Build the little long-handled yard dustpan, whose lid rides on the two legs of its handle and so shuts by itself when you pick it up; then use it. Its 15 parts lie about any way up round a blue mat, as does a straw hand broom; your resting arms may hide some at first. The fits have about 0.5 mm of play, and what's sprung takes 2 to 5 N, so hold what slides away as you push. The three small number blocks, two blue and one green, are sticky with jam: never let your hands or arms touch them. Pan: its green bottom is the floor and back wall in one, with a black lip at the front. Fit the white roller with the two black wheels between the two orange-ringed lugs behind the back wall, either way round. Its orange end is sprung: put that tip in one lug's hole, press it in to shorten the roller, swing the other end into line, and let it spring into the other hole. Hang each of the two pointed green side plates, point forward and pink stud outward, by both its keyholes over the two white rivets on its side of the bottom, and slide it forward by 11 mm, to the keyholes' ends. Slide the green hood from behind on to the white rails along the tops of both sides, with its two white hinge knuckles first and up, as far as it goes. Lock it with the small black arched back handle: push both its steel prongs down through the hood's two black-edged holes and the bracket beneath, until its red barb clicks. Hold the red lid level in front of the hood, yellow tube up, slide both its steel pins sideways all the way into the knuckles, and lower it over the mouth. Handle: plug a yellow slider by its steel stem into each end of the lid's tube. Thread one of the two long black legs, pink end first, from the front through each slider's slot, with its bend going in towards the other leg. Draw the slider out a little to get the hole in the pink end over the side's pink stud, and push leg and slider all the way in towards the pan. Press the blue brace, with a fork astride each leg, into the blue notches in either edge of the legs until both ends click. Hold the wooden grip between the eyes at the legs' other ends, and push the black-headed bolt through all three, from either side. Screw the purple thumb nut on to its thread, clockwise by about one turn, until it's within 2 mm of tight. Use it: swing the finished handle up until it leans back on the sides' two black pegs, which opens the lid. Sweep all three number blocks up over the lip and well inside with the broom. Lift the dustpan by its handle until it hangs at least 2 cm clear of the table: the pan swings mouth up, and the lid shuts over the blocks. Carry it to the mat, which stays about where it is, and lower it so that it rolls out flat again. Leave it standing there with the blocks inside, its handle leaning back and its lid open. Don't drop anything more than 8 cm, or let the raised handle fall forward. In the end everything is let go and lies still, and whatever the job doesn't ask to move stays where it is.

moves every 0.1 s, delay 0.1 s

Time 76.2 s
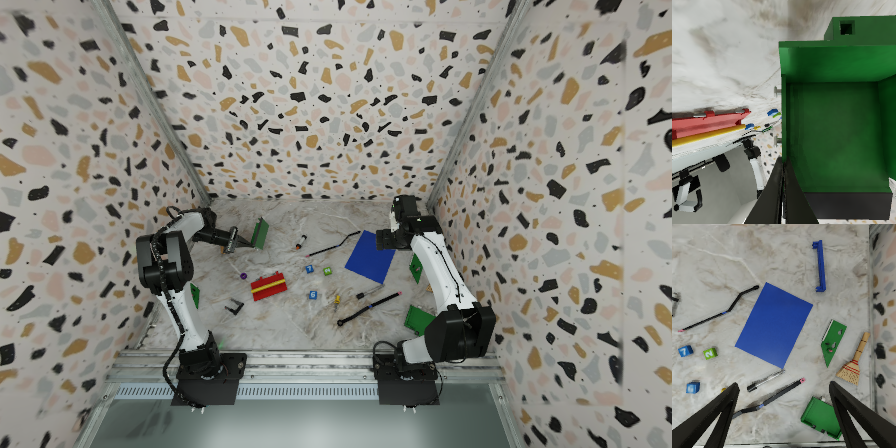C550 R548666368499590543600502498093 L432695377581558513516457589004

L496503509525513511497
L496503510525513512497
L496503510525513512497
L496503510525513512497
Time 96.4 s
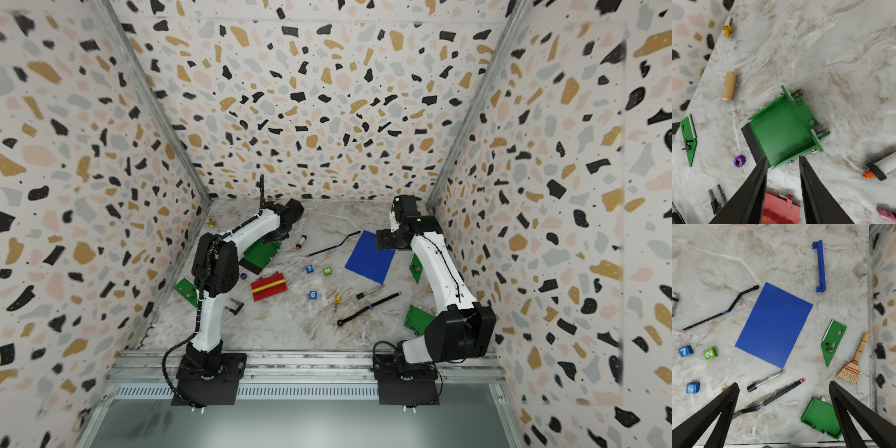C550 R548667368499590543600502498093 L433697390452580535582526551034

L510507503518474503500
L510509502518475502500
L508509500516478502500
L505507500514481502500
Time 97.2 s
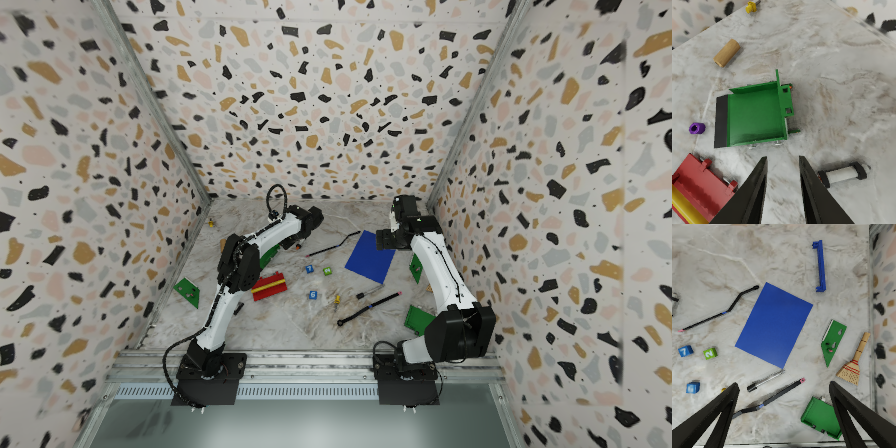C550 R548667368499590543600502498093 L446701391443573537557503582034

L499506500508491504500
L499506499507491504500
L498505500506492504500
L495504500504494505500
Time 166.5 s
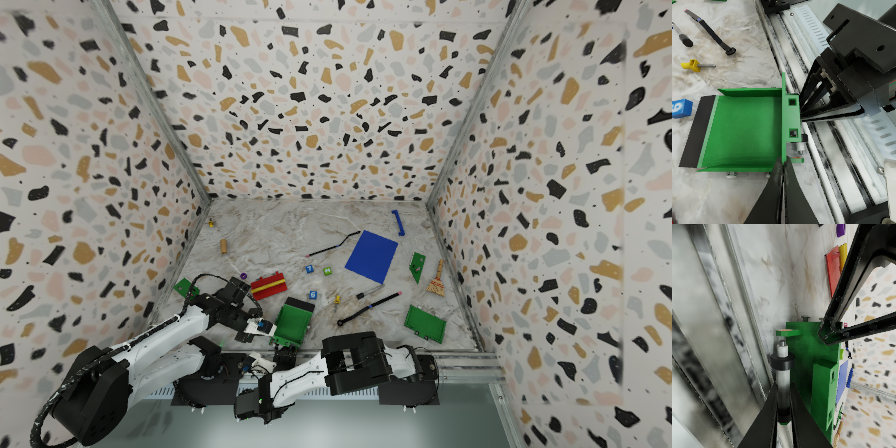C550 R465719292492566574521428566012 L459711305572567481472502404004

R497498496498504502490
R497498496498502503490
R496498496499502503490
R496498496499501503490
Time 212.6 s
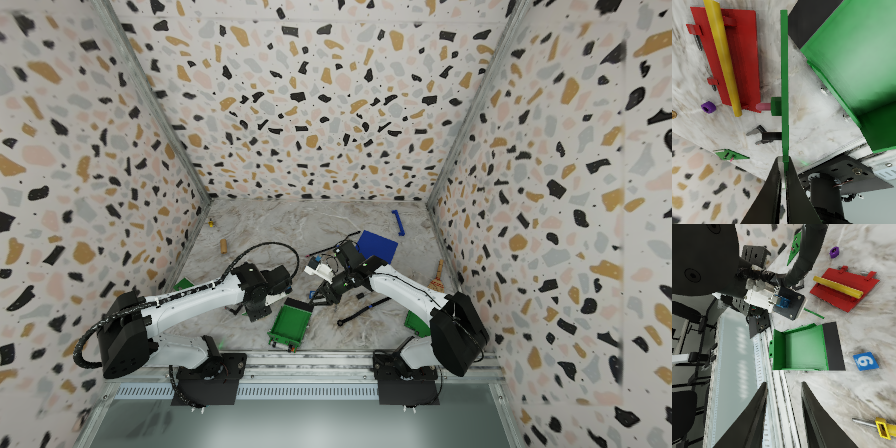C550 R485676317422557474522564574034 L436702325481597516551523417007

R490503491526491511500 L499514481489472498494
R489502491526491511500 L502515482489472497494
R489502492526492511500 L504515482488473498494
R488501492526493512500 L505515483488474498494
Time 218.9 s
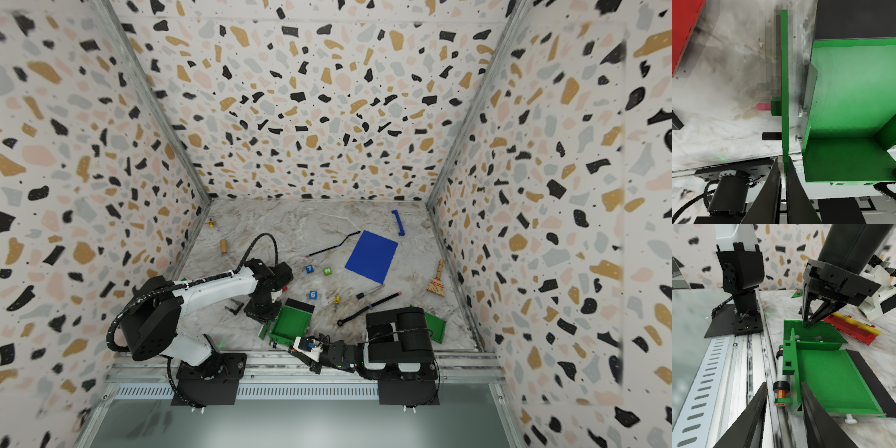C550 R471704288407529523524500597034 L444712311497598480597498475007

R483493509496503505500
R482495509497502505500
R485500508498501503500
R487502505
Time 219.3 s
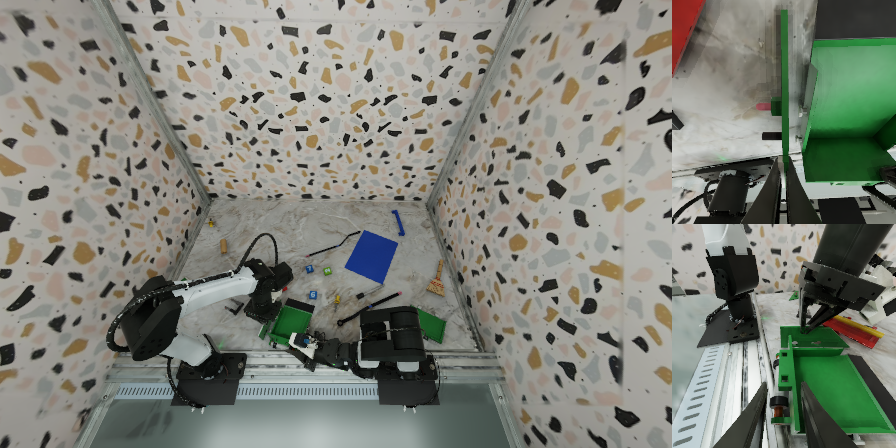C550 R467705291407528525527503596034 L444712311497598480597498475007

R491497503499501503500
R491496503499501503500
R491497504499501503500
R489499505
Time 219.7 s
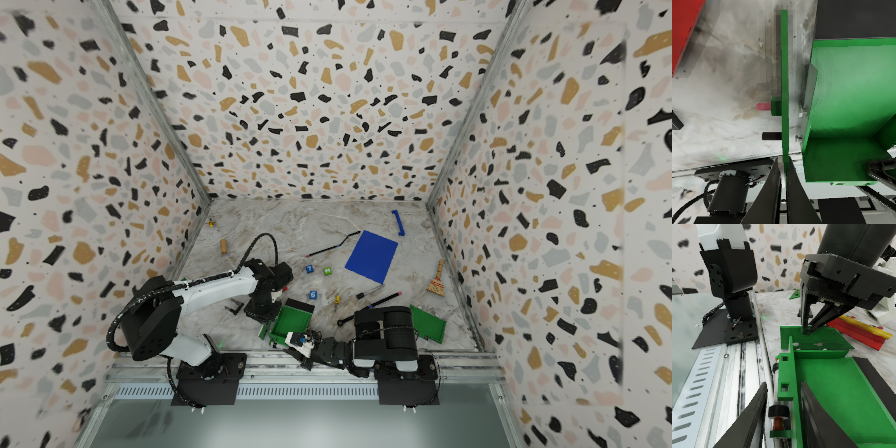C550 R465706291407529524526503596034 L444712311497598480597498475007

R489500505
R491498505
R494497504
R497497504
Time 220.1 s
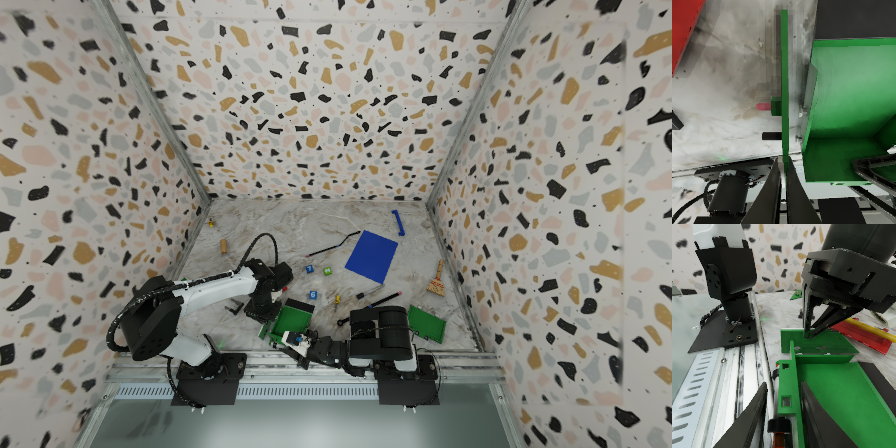C550 R462706292407528524526503596034 L444712311497598480597498475007

R498499503
R498499503
R498499503
R498498503
R498498503
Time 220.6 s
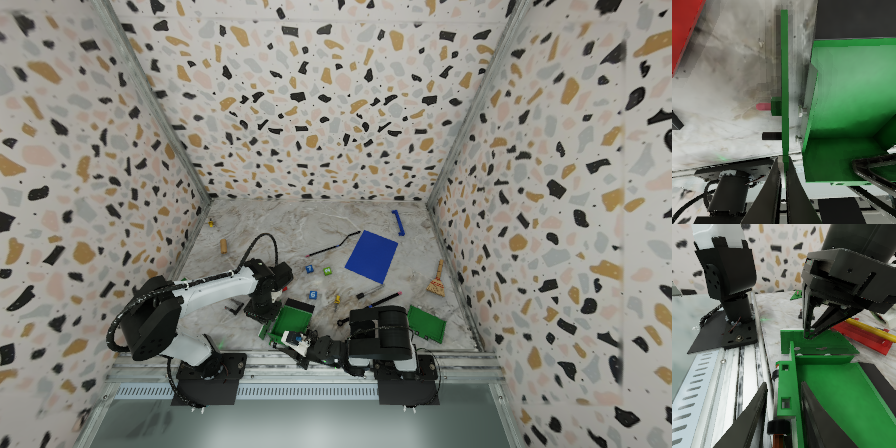C550 R461706292407528524526504597034 L444712311497598480597498475007

R498497503
R498496503
R498496503
R498496503
R498496503
R498496502
R498496502
R498496502
R498496502
R498495502
R498495502
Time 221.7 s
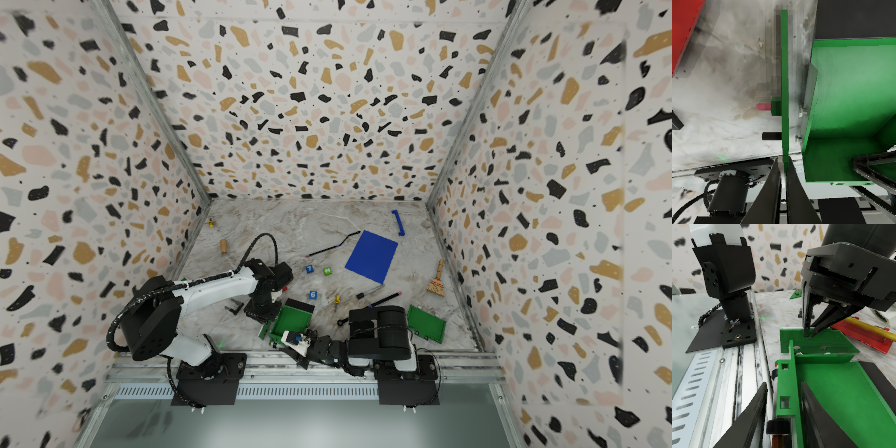C550 R461707292407529524526504596034 L444712311497598480597498475007

R498496502
R498496502
R499496502
R499496501
R499497501
R499497501
R499497501
R499497501
R499497501
R499497501
R499497501
R499497501
R499498501
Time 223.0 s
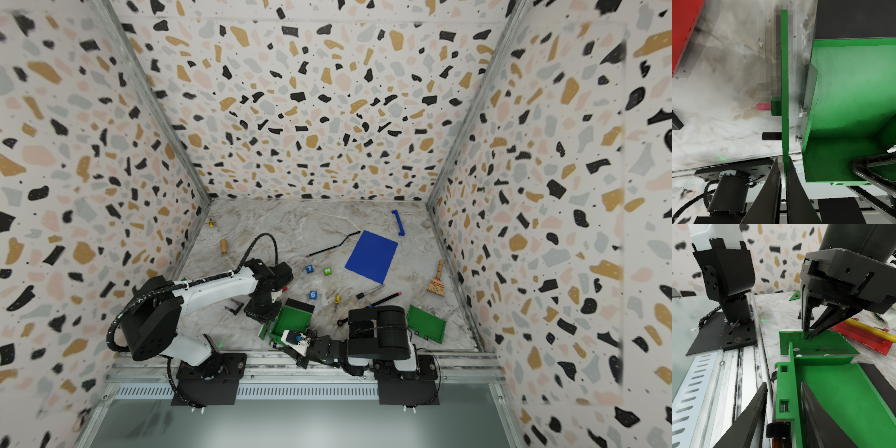C550 R461706292407528524526504596034 L444712311497598480597498475007

hold
hold
R500499500500500500466
R500499500500500500466
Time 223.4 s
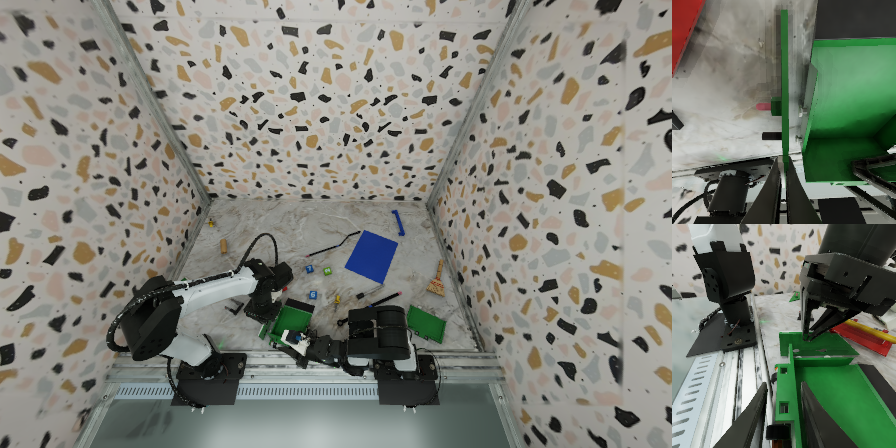C550 R461706293407527525527504596026 L444712311497598480597498475007

R500500500500500500484
R500500500500500500483
R500500500500500500483
hold
L503501500500499501494
L505502500499499501494
L506502500
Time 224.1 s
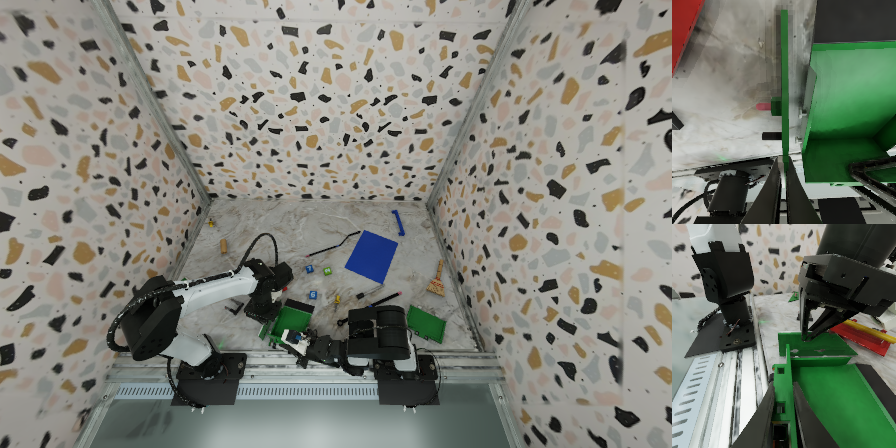C550 R461706293407527525527504596018 L444712310497598480597498475007

L508501500
L508499501
L509499501
L509499502
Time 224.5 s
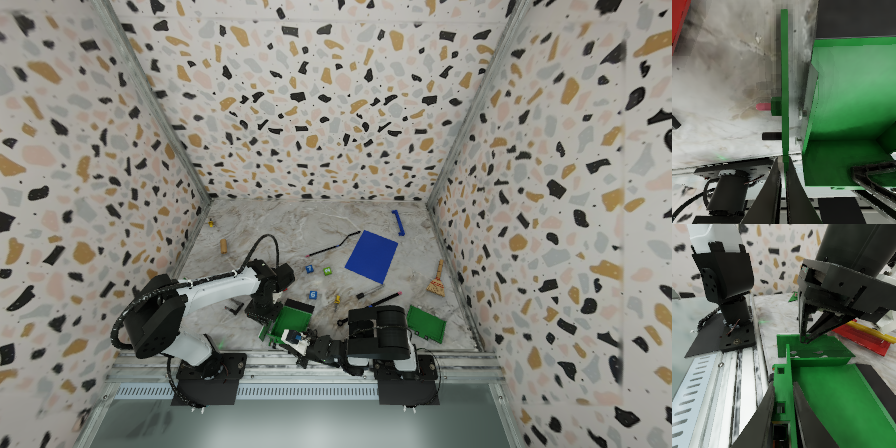C550 R461706293407527525527504596018 L444713310495598479597500475007

L509499502
L508499502
L508499502
L508499502
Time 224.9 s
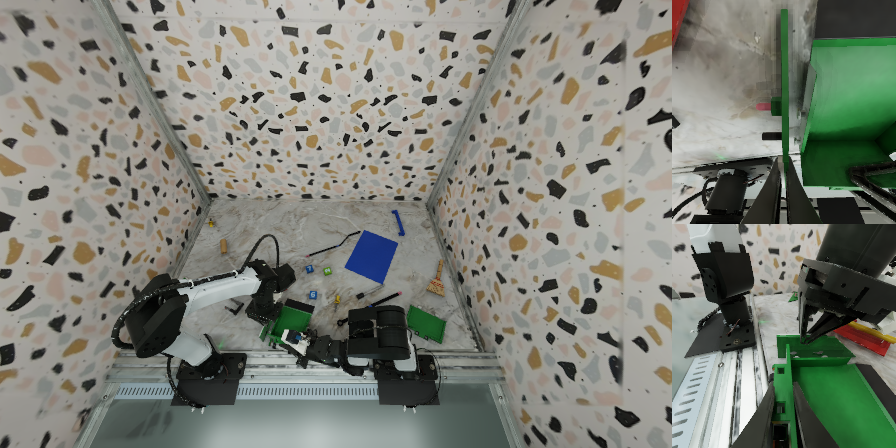C550 R461706293407527525527504596018 L445713310495598479597500476007

L508499502
L507499502
L505499502
L504499502
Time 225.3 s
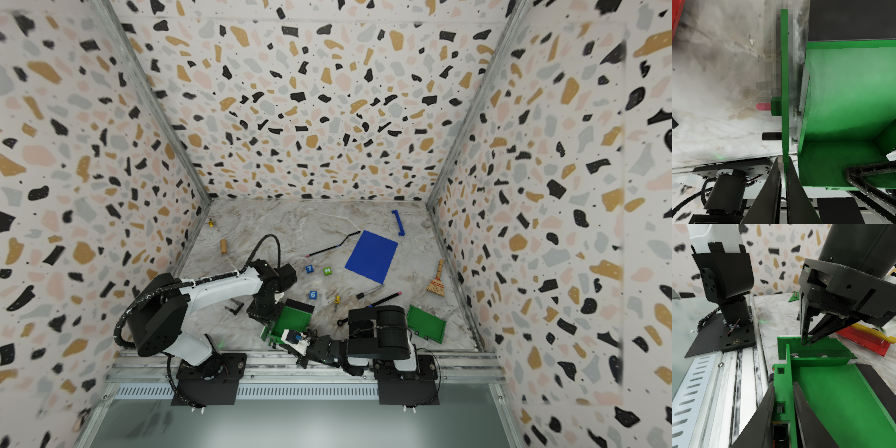C550 R461706293407527525527504596018 L446713310495598479597500476007

L503499502
L502499502
hold
hold
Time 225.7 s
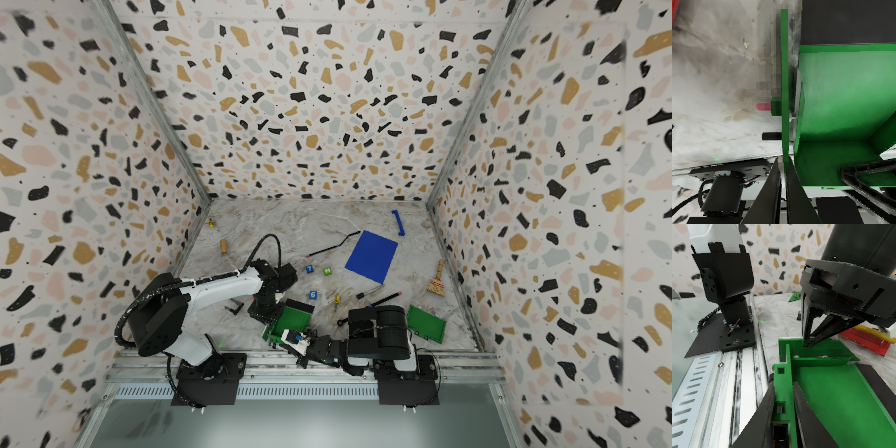C550 R461706293407527525527504596018 L447713310496598479597498476007

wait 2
L500500500
L501500500
L502500499
L502500499
L502500499
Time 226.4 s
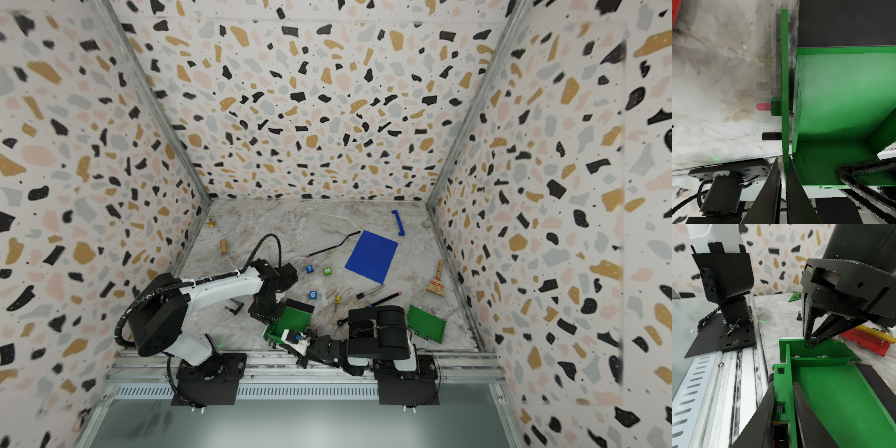C550 R461706293407527525527504596018 L448712310497598479597498476007

L503500499
L503500499
L503500499
L502500499
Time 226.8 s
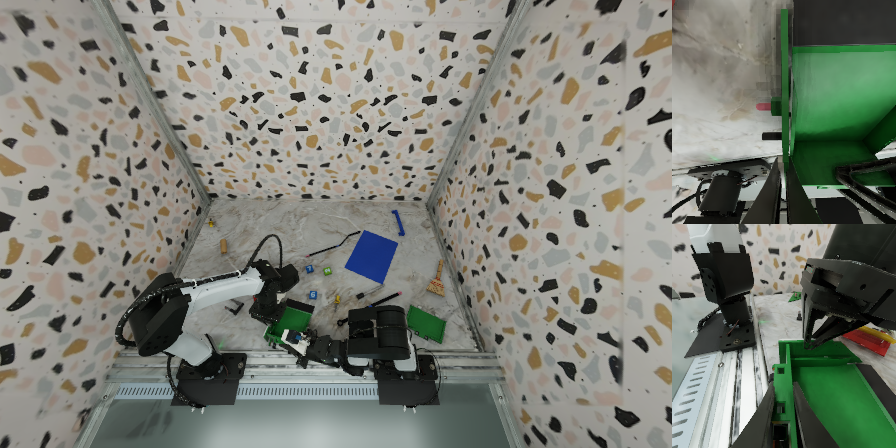C550 R461706293407527525527504596018 L448712310496598479597499476007

hold
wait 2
L502500500
hold
hold
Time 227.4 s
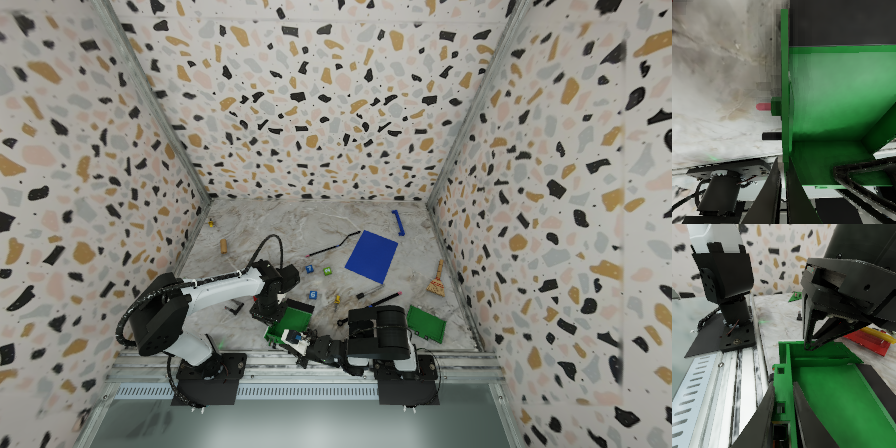C550 R461706293407527525527504596018 L449712310496598480597499476007

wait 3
L500500502
L499501504501501501494
L499501504
L500501505
